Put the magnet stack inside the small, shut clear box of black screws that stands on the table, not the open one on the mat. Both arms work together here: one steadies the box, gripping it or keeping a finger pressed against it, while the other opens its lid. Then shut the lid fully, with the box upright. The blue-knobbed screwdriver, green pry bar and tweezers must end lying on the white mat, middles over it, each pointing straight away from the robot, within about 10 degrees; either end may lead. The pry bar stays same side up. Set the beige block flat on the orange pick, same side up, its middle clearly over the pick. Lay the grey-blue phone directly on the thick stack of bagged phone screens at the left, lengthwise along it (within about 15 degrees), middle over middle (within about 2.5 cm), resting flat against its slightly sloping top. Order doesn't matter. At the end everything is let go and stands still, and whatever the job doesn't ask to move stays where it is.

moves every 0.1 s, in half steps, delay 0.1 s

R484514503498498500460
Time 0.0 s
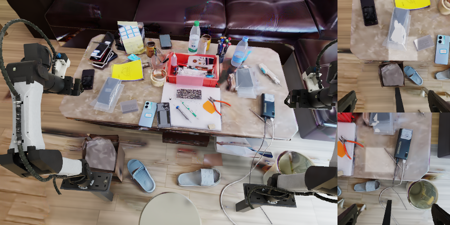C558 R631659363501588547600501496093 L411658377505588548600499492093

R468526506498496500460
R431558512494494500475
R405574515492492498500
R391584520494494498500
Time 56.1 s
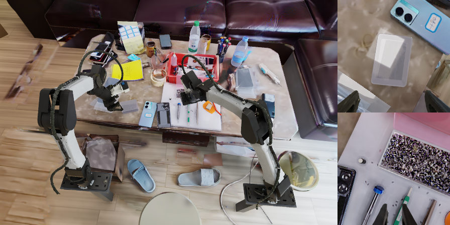C558 R529718408478587544594506535020 L444719402544589515537497407085

R438464531541466520500 L525506513506520494500
R436464532541466520500 L518500505504512494500
R437466527541468520500 L514498501502508494500
R437464527541468520500 L512498499500506494500
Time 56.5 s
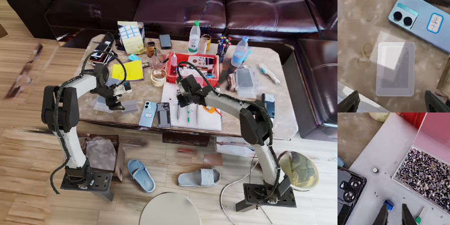C558 R523720411467580550587505549020 L446720404545588514529500404085

R443464525537472518500 L512498499498506494500
R449468523533474516500 L512498497498504494500
R461472520527480513500 L512500497498504494500
R471482514521484511500 L508502494
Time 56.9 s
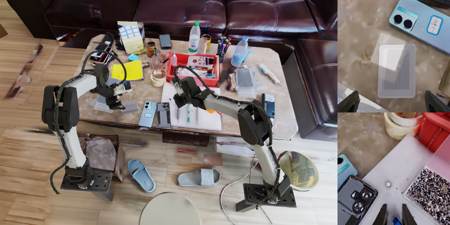C558 R516718413457571556580503559020 L447720405547587514528501404085

R480492509514490507500 L504504496
R486498505510492505500 L502504496
R488500505508494504500
R490500505506494504500
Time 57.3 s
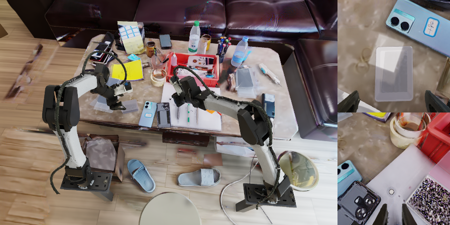C558 R514717414453567557578501562020 L448720404548587513526499404085

R490502503506496504500
R492504502504496504500
R496504502
R496502502
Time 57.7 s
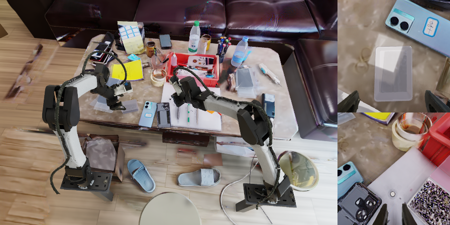C558 R514716415451565558577501564020 L448720404548587512526499404085

hold
R502506500
R502506500
R502506500
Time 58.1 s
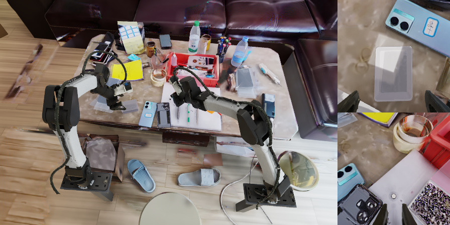C558 R513716415450564558576501565020 L448720404548587512526499404085

R502506500
R502504500
hold
hold
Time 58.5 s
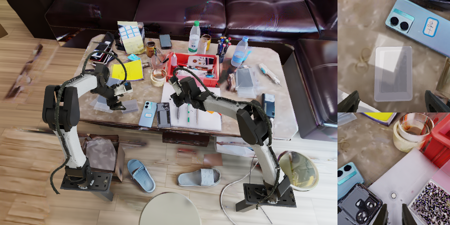C558 R513717415450565558576501565020 L448720404548587512526499404085

hold
L504512500
L510526501
L514546501
L514568499
L506572496
L500562498
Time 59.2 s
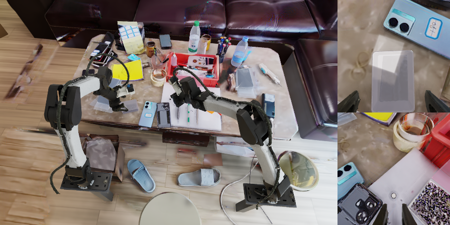C558 R513717415450565558576501565020 L451725404549586512525499403085

L496542502
L496530502
L496522500
L496520496
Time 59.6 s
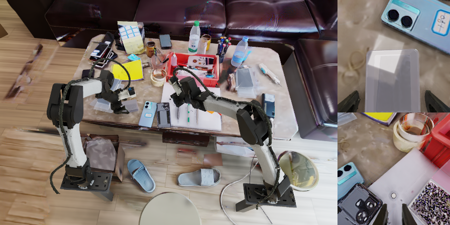C558 R513717415450565558576501565020 L451730405549586513525500403085

L496520494
L496520492
L496520492
L496516492
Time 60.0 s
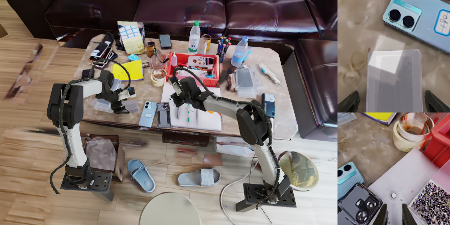C558 R513717415450565558576501565020 L451731405549586513526500403085

L496510496
L496504500
hold
hold
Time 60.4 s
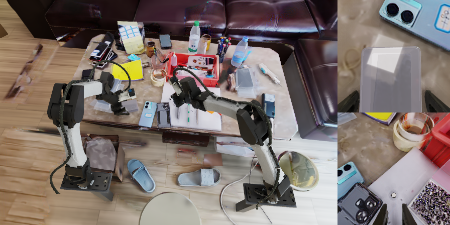C558 R513717415450565557576501565020 L451732404549587513526499403085

hold
hold
L500500498500500500495
L500500498500500500495
L500500498500500500492
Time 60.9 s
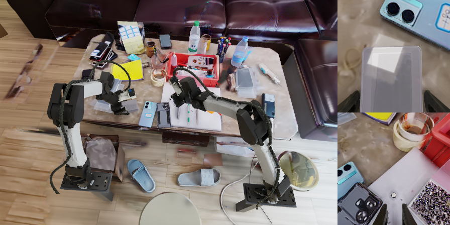C558 R513717415450565557576501565020 L450732404548587513526500403082

L500498500500500500492
L500498500500500500492
L500498500500500500492
L500498500500500500492
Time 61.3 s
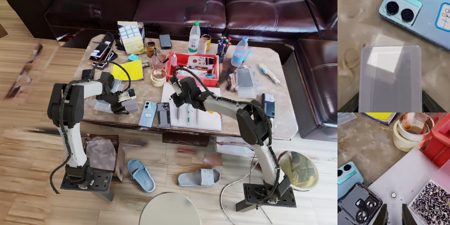C558 R513717415450565557576501565020 L450733404548587512526499403071

L500498500500500500492
L500498500500500500492
L500498500500500500492
L500498500500500500492
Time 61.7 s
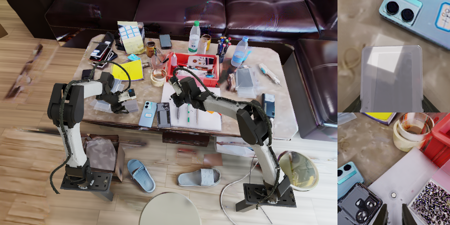C558 R513717415450565557576501565020 L450733404548587512526499403062

L500498500500500500495
L500498500500500500495
L500494500500498500506
L502490498
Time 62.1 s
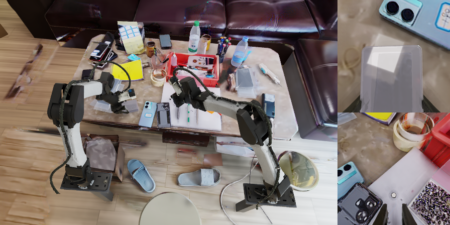C558 R513717415450565557576501565020 L450733404548587512526499404062

L504486492500488500500
L505482486500478500500
L507482474500464498500
L510482471502454498500
L509484479504450498500
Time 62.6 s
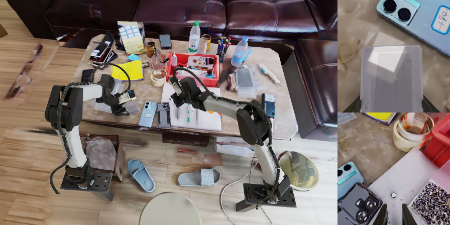C558 R513717415450565557576501565020 L451732400546587515536497407062

L509488489506450500500
L506492504508462500500
L503496510508472500500
L499498514506482500500
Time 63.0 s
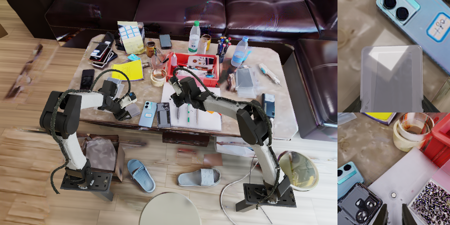C558 R513717415450565557576501565020 L453732395542588524554498416062

L497498512506488500500
L496500508504494500500
L498498506
L498498504
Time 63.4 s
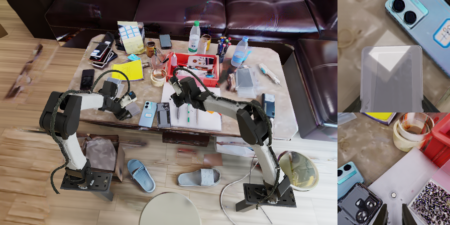C558 R513717415450565557576501565020 L453733396541587527558498419062

L498500504
L498498504
hold
hold
hold
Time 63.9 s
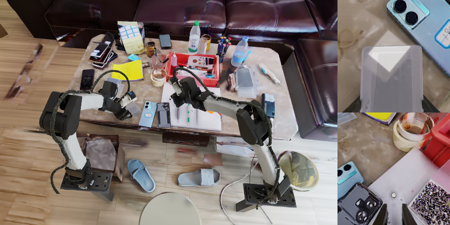C558 R513717415450565557576501565020 L453733397541587528559499419062

hold
hold
L498498498500500500517
L500498498500500500517
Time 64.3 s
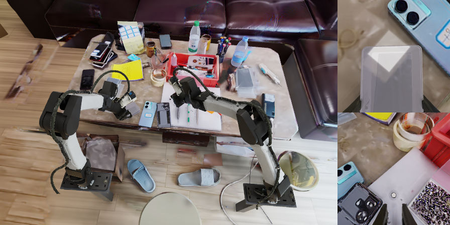C558 R513717415450565557576501565020 L453733397541587529559499419064

L500498500500500500511
L502494502
L502494504
L502494502
L500492502506500494500
L498490500507500490500
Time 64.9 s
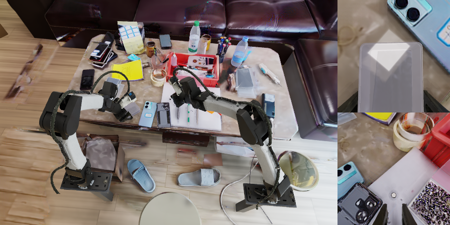C558 R513717415450565557576501565020 L452733396540587528559499419078

L494486494515502481500
L492482494520502471500
L488482497526502467500
L494478504530504464500
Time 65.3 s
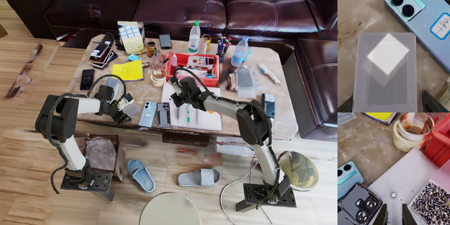C558 R513717415450565557576501565020 L450733393545583532560498420078

R492500506 L500478508532508464500
R485500515 L501476510532508466500
R473510526 L501476510532508468500
R468528530 L500476508532508468500
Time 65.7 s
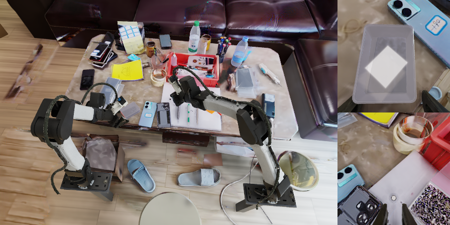C558 R512715416449564558576501565020 L448733391556572540561496421078

R479558517 L500480508532508470500
R490576503494500494500 L500486508529508472500
R498574494496500494500 L505496510521508479500
R498562494 L509504510515508485500
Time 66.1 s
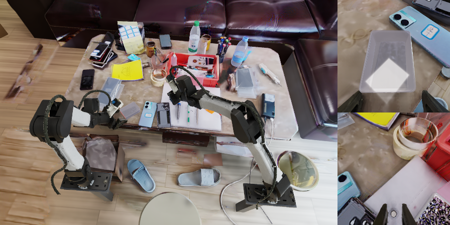C558 R509720420450564558576501565020 L446732391565560547560498420078

R496550494 L508506508512506491500
R496542496 L506510504508504494500
R498534498 L504510502504504494500
R498530498 L504510500502504494500
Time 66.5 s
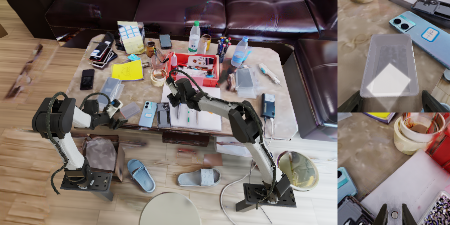C558 R508724420450564558576501565020 L447732392567555549559500419078

R500528496 L504508498
R500530496 L504506500
R500530494 L502506500
R500530494 L502506498
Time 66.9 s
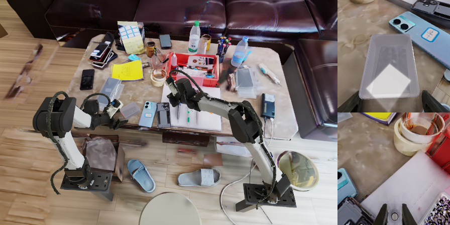C558 R508724420449563558576501565020 L447733392568555549559500419078

R502528494 L502506498
R500520496
R500508500
R498496502
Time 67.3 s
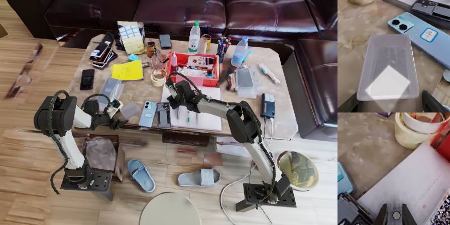C558 R508728419450565557576501565020 L448733392570553549558499418078

R498494502
R500494502
R500494502
R500496500
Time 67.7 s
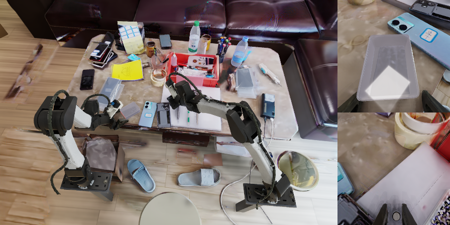C558 R508728419450565558576501565020 L448733392570553549558499418078

R500496500
R500496500
R500496500
R500496500
R500496500
R500496500500500500494 L498502498498498502494
R500496500500500500494 L498502498500498502494
R500496500500500502490 L498502498498498502488
R500496500500500502492 L498502500498498502488
R500496500500500500494 L498502500498498502488
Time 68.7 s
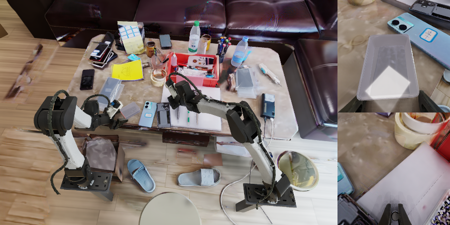C558 R508728419450565558576501565009 L448733392570553549558499418066

R500496500500498500495 L500502500498500502488
R500496500500498500495 L500502500498500502488
R500496500500500500495 L500502500498500502494
R500496502500500500504 L500502500498500500494
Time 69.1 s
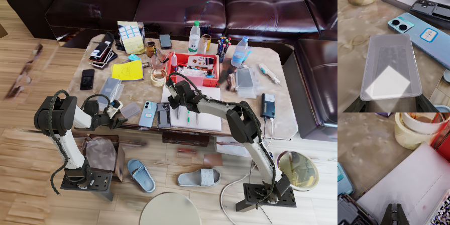C558 R508728419450565558576501565007 L448733392570553549558499418061

R500484502 L500492500498500502494
R500470500 L500484500498500502504
R500458500 L500474500
R500446500 L500468502
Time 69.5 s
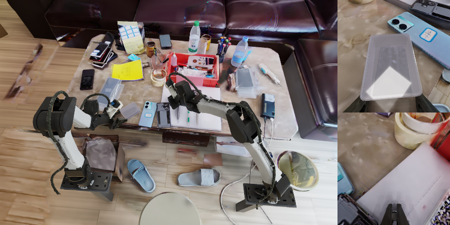C558 R508728419450565558576501565007 L448733391569554548558498419061

R481448487502496504500 L500462508
R459448474506492508500 L503454512508502498500
R434452460511488511500 L505458518512502497500
R417458449513484515500 L505460522516502497500
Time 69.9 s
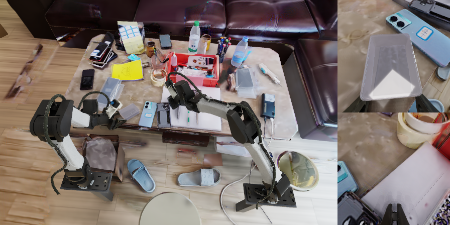C558 R507727417450566556575501566007 L447731389568558546559494420061

R430462458513486515500 L507464524518504497500
R434466462513488515500 L507462526518504495500
R434466464513488517500 L507462526520504495500
R442470471513490515500 L507462526518504495500
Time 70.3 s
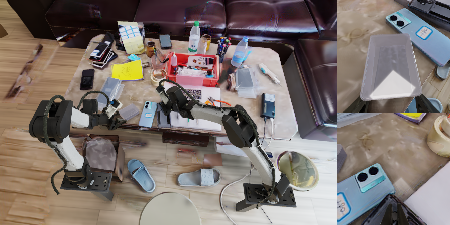C558 R495726408443561554569501572007 L447731389567559545560494420061

R438478465511488515500 L507464526518504495500
R429486456511486515500 L507468522516504495500
R436494459509488514500 L507476514512504495500
R436506457509486512500 L506488504506504498500
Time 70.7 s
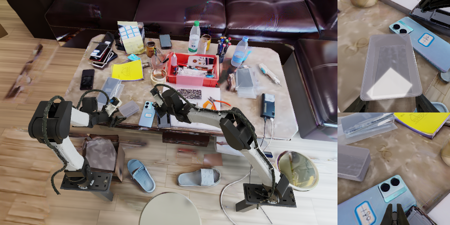C558 R486721403435554554565501576007 L447728392568555548559498419061

R436516459507488510500 L504494500
R455520474504492508500
R455516476504492506500
R457504480504494508500
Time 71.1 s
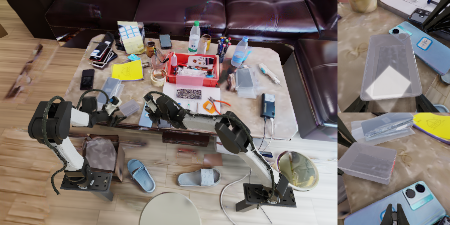C558 R478723396431551551560501580007 L448726392569553549558499419061

R463496490504496508500
R463498488504496508500
R465504486504496506500
R467508486504498506500
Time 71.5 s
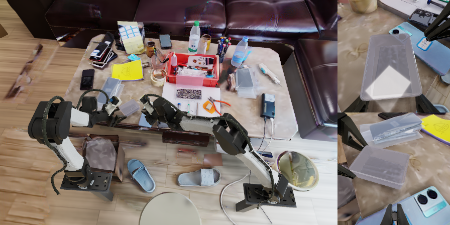C558 R473722393428548550558501582007 L448726392569553549558499419061

R473510489 L498504498
R476512497 L500504498
R478512507
R481512513
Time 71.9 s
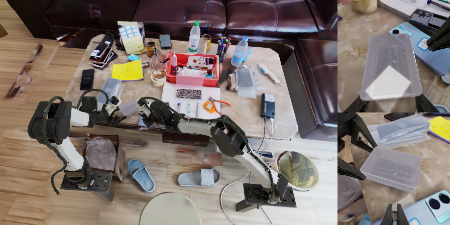C558 R470723391426547549556501583007 L448726392569553549558499419061

R483516511 L498504500
R484522509
R486524509
R490526505
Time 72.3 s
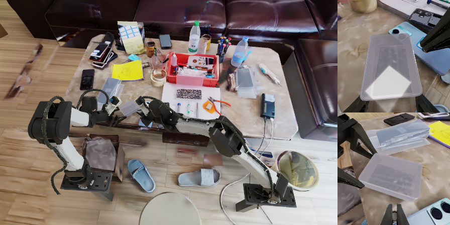C558 R467722393426544550556501583007 L448726392569553549558499419061

R494524502
R498522500
R498520500
R498518500
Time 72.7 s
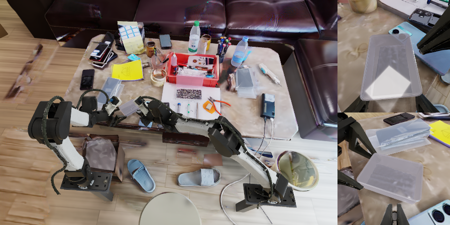C558 R466723393426544550556501583007 L448726392569553549558499419061

R498518500
R498518500
R498514498
R498506498
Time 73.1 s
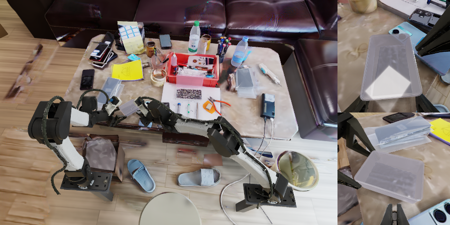C558 R466725393426545550557501582007 L448726392569553549558499419061

hold
R498494500
R500496502
hold
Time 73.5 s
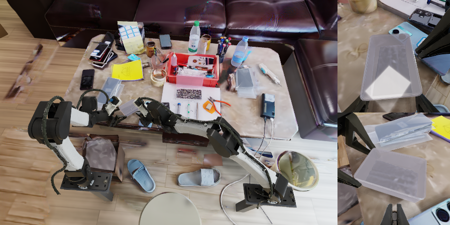C558 R466726393427546550557501582007 L448726392569553549558499419061

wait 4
L502500498
L504498494
L506498492
L504498492
L503496490
L503496490
L503496490
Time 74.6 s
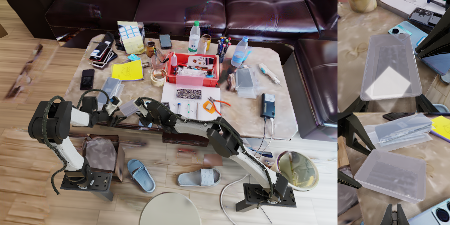C558 R466726393427546550557501582007 L448727392569554548558499418061

L503496490
R496492502502498504500 L501496490
R494486502502498506500 L502494492
R490476505507498510500 L500494492
R488468505509500512500 L502494494
